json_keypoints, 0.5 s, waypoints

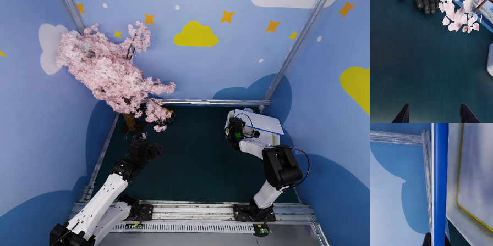R 472 -303 166, 81 -51 -30, -29 9 -95, 7. L 271 199 181, 74 -30 -60, 11 -83 54, 54. Camera -126 55 888, 63 -1 -78, 0 -100 1
{"right": {"points": [375.1, -242.3, 202.3, 476.1, -304.4, 179.1, 468.2, -301.9, 153.7]}, "left": {"points": [182.7, 234.7, 253.8, 275.4, 168.3, 201.4, 267.5, 229.8, 161.3]}}

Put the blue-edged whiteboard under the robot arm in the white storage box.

{"right": {"points": [378.2, -240.5, 149.3, 479.2, -300.0, 121.9, 473.1, -298.3, 102.9]}, "left": {"points": [182.7, 235.6, 254.2, 275.0, 168.3, 201.8, 267.0, 230.5, 161.2]}}
